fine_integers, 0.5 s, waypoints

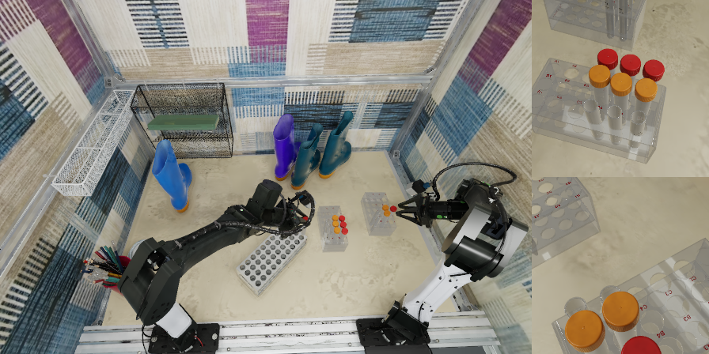R 335 -405 141, 40 70 -59, 84 -54 -8, 35. L 277 -65 192, 16 -83 -53, -97 -23 6, 21. Camera -107 58 887, 63 -1 -78, -3 -100 -1
33511,-40533,14131,-21569,-11170,-10447,3477,27708,-6453,19221,18216,-13926,9583,2073

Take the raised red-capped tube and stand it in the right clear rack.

33118,-33141,18510,-20198,-12636,-10093,3592,26912,-5493,23679,18232,-13878,9267,1670
